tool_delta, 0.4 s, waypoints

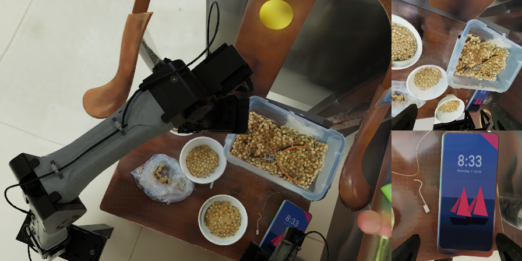R 176 834 -92, 19 91 36, 88 1 -48, 92. L 52 670 184, 33 94 3, 94 -33 -9, 91. Camera 871, 0 97 24, 100 0 0

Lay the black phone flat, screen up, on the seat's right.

R540484462496505502501 L500500500500500500501
